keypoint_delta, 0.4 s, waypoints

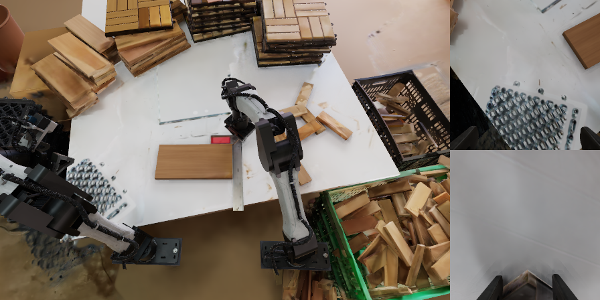R 40 856 518, 0 100 -1, 72 0 -70, 45. L -486 635 332, 29 81 51, 87 -1 -48, 94. Camera 871, -2 88 47, 100 2 0

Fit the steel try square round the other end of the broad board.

R508495505501501496495501503 L500500500504499498496500502
